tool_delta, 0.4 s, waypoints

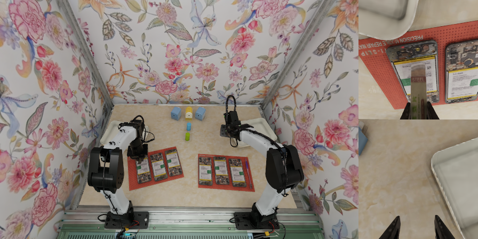R 295 810 563, 10 81 58, 99 -1 -16, 38. L -205 841 394, 3 99 -15, 99 -2 10, 18. Camera 913, 1 78 63, 100 -1 0

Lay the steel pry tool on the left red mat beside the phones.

R501500500500500501501 L512493504502503500486
